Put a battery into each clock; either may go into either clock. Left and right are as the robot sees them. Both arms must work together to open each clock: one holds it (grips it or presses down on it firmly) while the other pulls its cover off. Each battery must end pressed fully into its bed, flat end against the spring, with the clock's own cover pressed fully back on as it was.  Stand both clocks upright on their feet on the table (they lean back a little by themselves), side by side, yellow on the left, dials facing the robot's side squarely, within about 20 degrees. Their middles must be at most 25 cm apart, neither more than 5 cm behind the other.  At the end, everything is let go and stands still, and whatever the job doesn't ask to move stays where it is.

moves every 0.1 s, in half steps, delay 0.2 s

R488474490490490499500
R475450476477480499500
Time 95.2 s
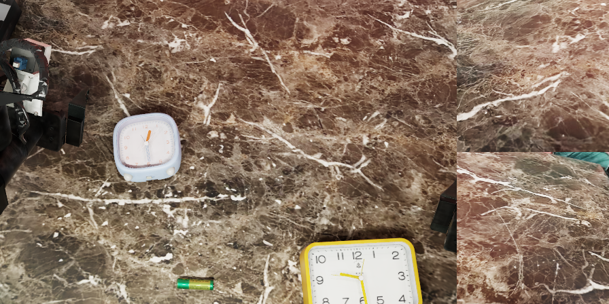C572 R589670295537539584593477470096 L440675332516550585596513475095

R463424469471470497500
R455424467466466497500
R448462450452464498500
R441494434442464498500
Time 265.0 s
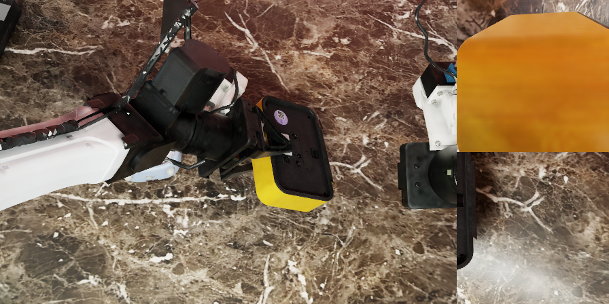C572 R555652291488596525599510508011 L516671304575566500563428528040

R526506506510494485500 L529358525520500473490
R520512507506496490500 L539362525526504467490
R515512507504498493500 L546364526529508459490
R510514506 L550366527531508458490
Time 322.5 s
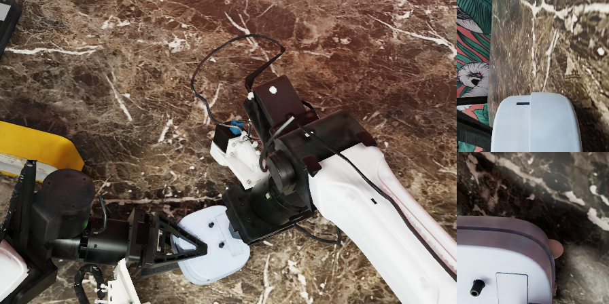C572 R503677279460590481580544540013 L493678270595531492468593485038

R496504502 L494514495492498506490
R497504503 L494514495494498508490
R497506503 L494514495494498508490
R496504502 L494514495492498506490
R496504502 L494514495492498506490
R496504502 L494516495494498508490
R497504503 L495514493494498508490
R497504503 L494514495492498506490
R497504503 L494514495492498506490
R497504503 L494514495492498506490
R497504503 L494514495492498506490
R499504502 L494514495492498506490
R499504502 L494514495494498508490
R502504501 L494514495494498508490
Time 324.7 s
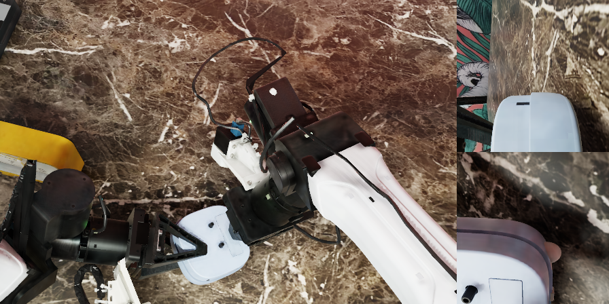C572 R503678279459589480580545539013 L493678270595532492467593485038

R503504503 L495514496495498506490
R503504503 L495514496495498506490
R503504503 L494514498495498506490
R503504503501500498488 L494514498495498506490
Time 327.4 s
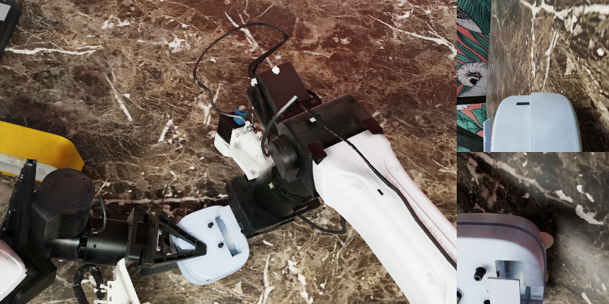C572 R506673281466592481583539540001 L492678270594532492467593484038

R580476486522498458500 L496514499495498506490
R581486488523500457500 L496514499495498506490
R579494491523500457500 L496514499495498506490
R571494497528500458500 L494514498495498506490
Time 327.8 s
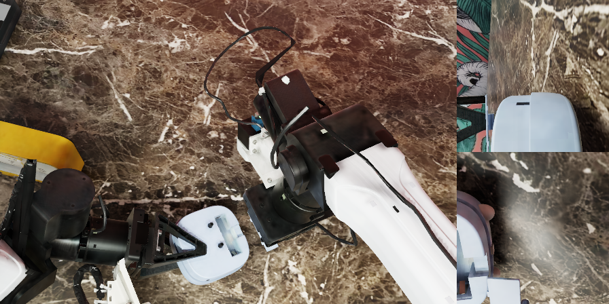C572 R519675279489599490589514543001 L492678270594532492467593484038

R560498501528500461500 L496514499495498506490
R550500506528500464500 L494514498495498506490
R538494508525502471500 L495514496495498506490
R525492511522502477500 L495514496495498506490
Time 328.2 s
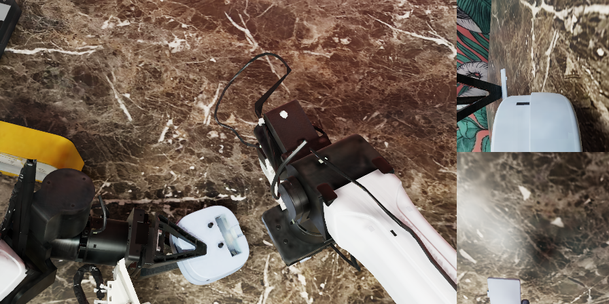C572 R528681277510599499589492546001 L492678270594532492467593484038

R514490512520502483500 L495514496495498506490
R509492508517502486500 L496514499495498506490
R507490504513502488500 L496514499495498506490
R507494504509504492500 L496514499495498506490
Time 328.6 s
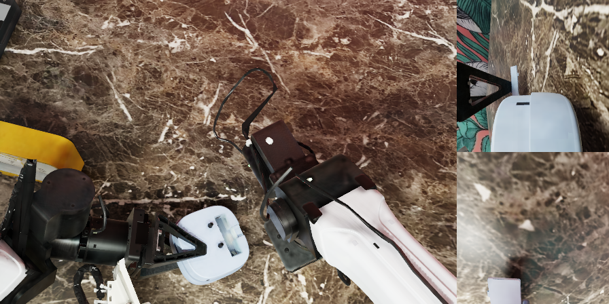C572 R530684279519598506587480545001 L492678270594532492467593484038

R507496501505504497500 L496514499495498506490
R507502498 L496514499495498506490
R507504495 L496514499495498506490
R505502497 L496514499495498506490
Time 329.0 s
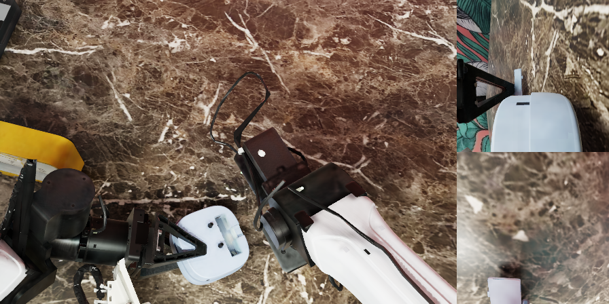C572 R531686279522597509587476544001 L492678270594532492467593484038

R504494498 L496514499495498506490
R505492497 L494514498495498506490
R504492495 L495514496495498506490
R504492495 L495514496495498506490
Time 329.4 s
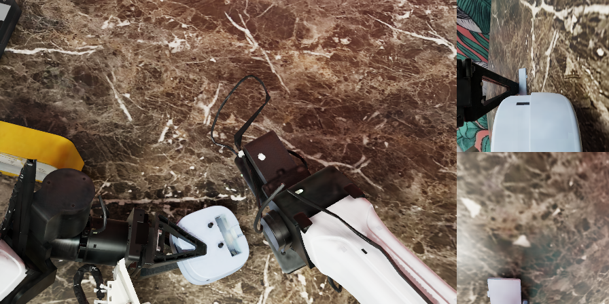C572 R531686279522597510587476544001 L492678270594532492467593484038

R504492495 L495514496496498505490
R504492495 L496514499495498506490
R504492495 L496514499496498505490
R504492495 L496514499495498506490
R504494495 L496514499496498505490
R504494495 L496514499496498505490
R504494495 L496514499496498505490
R504494495 L496514499496498505490
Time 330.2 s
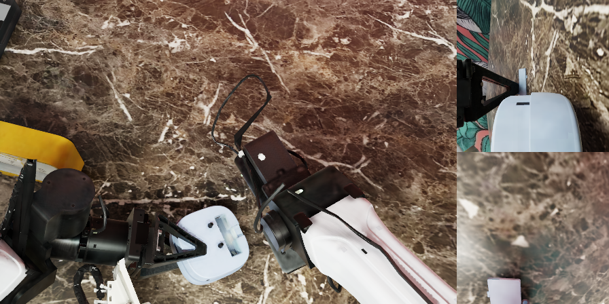C572 R531686279522597510587476543001 L492678270594532492467593484038

R504494495 L497514497495498506490
R504494495 L495514496496498505490
R503494497 L496514499495498506490
R503494497 L496514499496498505490
R501494498 L496514499496498505490
R501494498 L494514498495498506490
R501494498500500500514 L496514499496498505490
R501494498500498500512 L497514497496498505490
R500494500500500500509 L495514496495498506490
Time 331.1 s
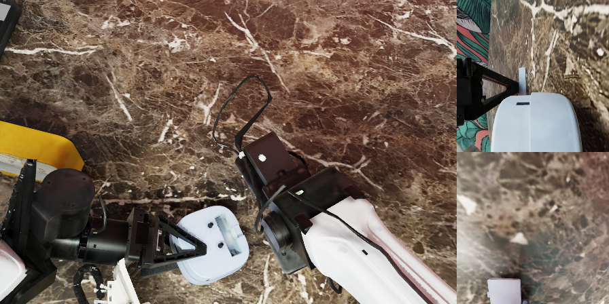C572 R531686279522597509587476543004 L492678270594532492467593484038

R497492500 L496514499496498505490
R499492502 L496514499496498505490
R499492502 L496514499495498506490
R497464497503508503522 L497514497495498506490
R494434495506518505522 L496514499496498505490
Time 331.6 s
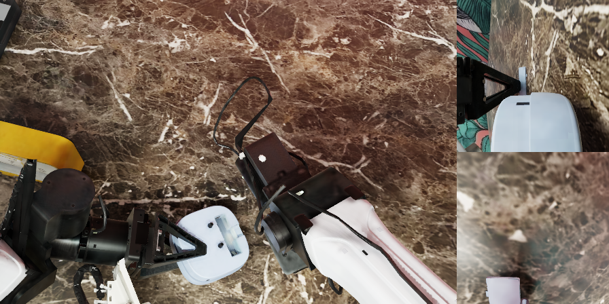C572 R531686278523597509587476543017 L492678270594532492467593484038

R484426481512530508512 L496514499496498505490
R471426473517538511500 L496514499496498505490
R461444459518544513500 L497514497496498505490
R460462448515548513500 L497514497496498505490
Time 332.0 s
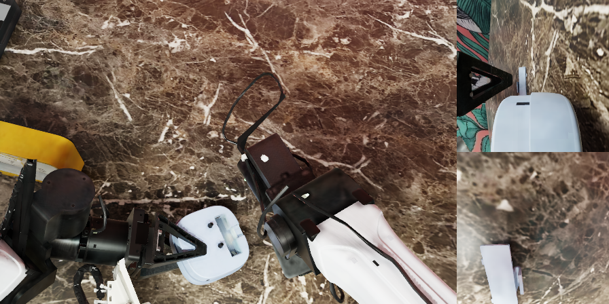C572 R530678275522597510592476530034 L492678270594532492467593484038

R464478441512552513500 L496514499496498505490
R466484437512554513500 L496514499496498505490
R464484441514554514500 L496514499496498505490
R463482442513554516500 L496514499496498505490
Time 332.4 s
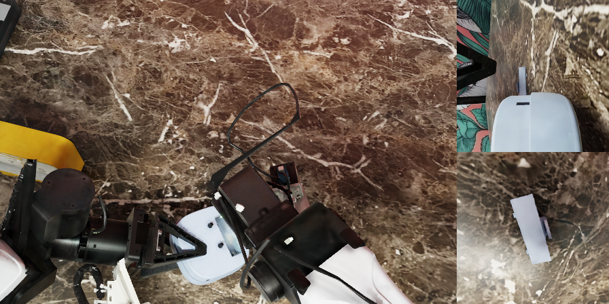C572 R526675267521597512597478510034 L492678270594532492467593484038

R461482444513554516500 L496514499496498505490
R463484442511556518500 L496514499496498505490
R462486439511556518500 L497514497496498505490
R464486438510556516500 L495514496496498505490
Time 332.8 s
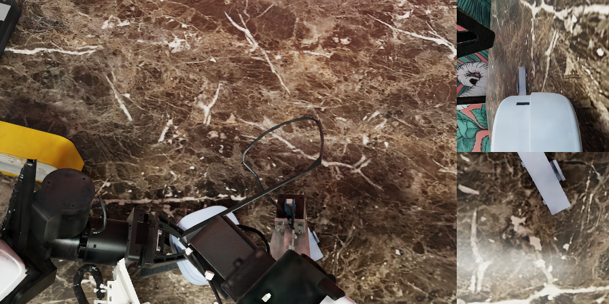C572 R520674257519597514598483486034 L492678270594532492467593484038

R475486458507542514500 L496514499496498505490
R479488463505540512500 L496514499496498505490
R480488465507538511500 L496514499496498505490
R478488461505536510500 L497514497496498505490
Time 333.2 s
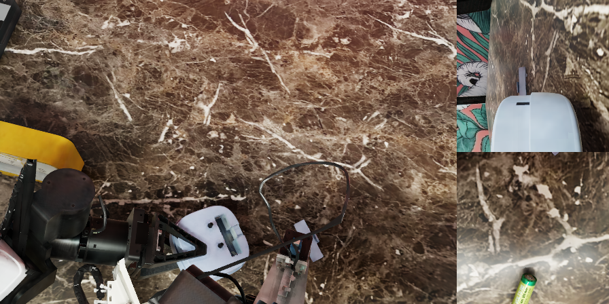C572 R516673250517597515593490465034 L492678270594532492467593484038

R483490470504526508500 L496514499496498505490
R488490477502524507500 L496514499496498505490
R491490479502520507500 L496514499496498505490
R488490477502518507500 L497514497496498505490
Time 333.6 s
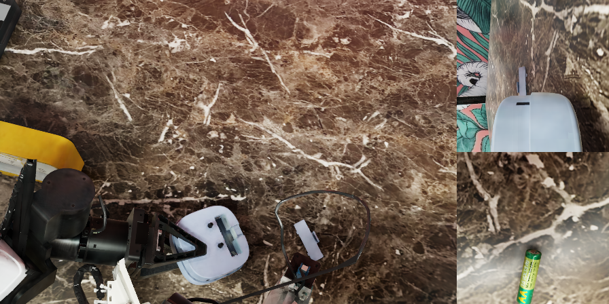C572 R514672245516598515587493452034 L492678270594532492467593484038

R488490477502516507500 L496514499496498505490
R488490480500516506500 L496514499496498505490
R490490478500514506500 L496514499496498505490
R490490478500514506500 L497514497496498505490
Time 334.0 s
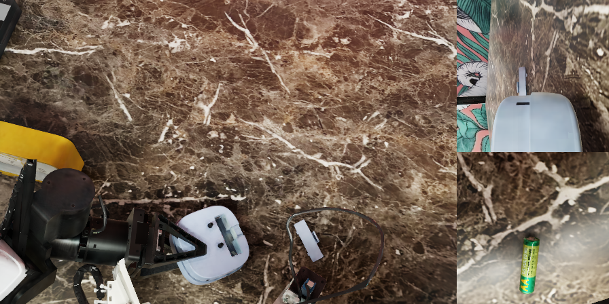C572 R512672242515598516584496445034 L492678270594532492467593484038

R492490485499510504500 L497514497496498505490
R496492489499506504500 L496514499496498505490
R498492493 L496514499496498505490
R497492495 L496514499495498506490
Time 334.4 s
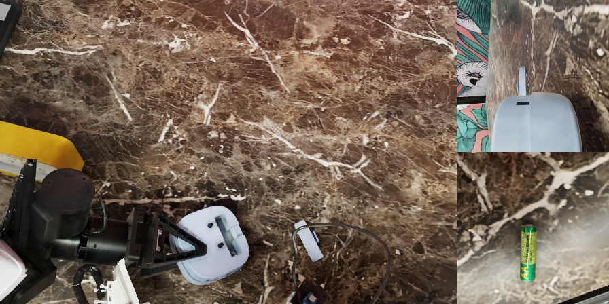C572 R511672241514598516580498441034 L492678270594532492467593484038

R495492496 L496514499496498505490
R495492496 L496514499496498505490
R495492496 L496514499496498505490
R495492496 L497514497496498505490
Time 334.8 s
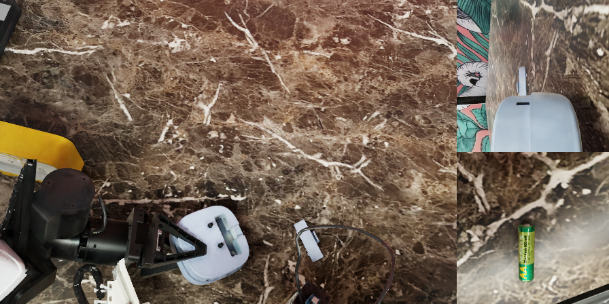C572 R511672240514598516580498440034 L492678270594532492467593484038

R495492496 L497514497496498505490
R495492496 L496514499496498505490
R496494499 L496514499496498505490
R496494499 L496514499496498505490
R494494500 L495514496496498505490
